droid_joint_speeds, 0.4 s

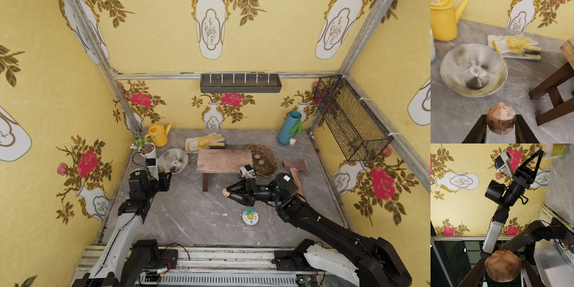R joints 36 64 32 33 -54 94, 179 -11 275, 1 100 1, -6 1 -100, 36. L joints 2 52 30 -9 17 -8, 311 271 169, 83 -26 -49, -13 -95 27, 28. Camera -95 25 890, 63 3 -77, 1 -100 -2

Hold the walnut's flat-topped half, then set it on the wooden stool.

[0.00, 0.00, 0.00, 0.00, 0.00, 0.00, 0.69, 0.20, 0.60, 0.40, -0.21, -0.79, -0.31, 0.80]
